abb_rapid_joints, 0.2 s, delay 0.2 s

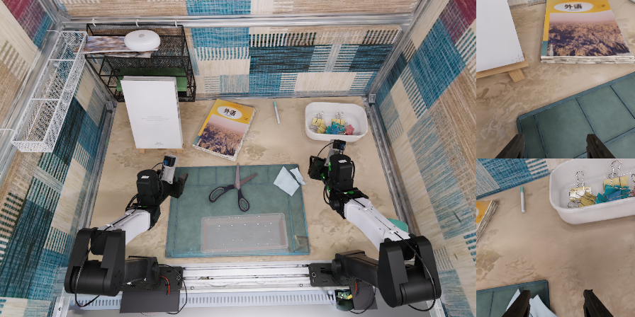R joints 8 71 30 9 4 21, 361 -266 122, 83 6 -55, -11 -96 -27, 45. L joints -5 78 20 25 15 9, 342 234 80, 78 -32 -53, -38 -93 0, 53. Camera -87 11 997, 47 1 -88, -2 -100 -2
T_ROB_R: MoveAbsJ [8.1,71.2,30.2,8.7,3.7,21.0], vmax, fine, tool0;
T_ROB_R: g_MoveTo 44.8;
T_ROB_L: MoveAbsJ [-4.6,77.6,20.4,25.1,14.7,8.8], vmax, fine, tool0;
T_ROB_L: g_MoveTo 52.6;

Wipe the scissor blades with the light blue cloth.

T_ROB_R: MoveAbsJ [26.2,85.1,58.4,-42.5,18.7,59.3], vmax, fine, tool0;
T_ROB_R: g_MoveTo 44.1;
T_ROB_L: MoveAbsJ [-14.6,76.8,24.3,11.8,30.8,24.0], vmax, fine, tool0;
T_ROB_L: g_MoveTo 52.2;
